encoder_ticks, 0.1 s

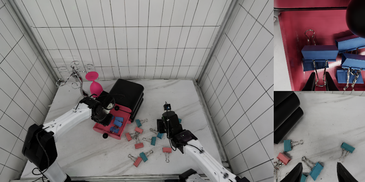R joints 24 60 38 -21 15 12, 301 -217 146, 75 6 -66, 9 -100 1, 60. L joints -32 100 81 -59 -2 -8, 317 120 114, 19 -8 -98, -39 -92 -1, 19. Camera -115 -57 901, 65 -1 -76, -1 -100 0
2319,2726,2482,1804,2217,2183,60,1687,3183,2965,1377,2021,1956,19

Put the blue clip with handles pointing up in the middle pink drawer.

2319,2726,2482,1804,2217,2183,59,1690,3196,2950,1414,2016,1960,0
